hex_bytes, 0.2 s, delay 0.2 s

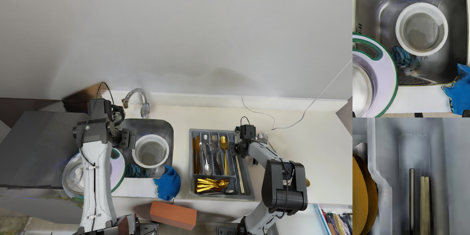R 342 839 454, 3 91 42, 100 -1 -5, 5. L -193 584 350, 2 90 43, 100 -1 -3, 92. Camera 877, 2 78 63, 100 -3 0

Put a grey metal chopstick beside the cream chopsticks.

800800800808802802C9A800800800800800800000
